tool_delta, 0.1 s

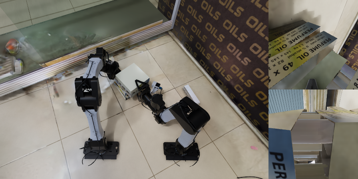R 22 784 451, -59 3 81, 2 100 -2, 95. L -66 802 550, 74 66 13, 55 -70 46, 0. Camera 927, 1 88 48, 100 -1 0

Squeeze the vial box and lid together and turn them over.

R500500500500500500500 L493500501500497498501
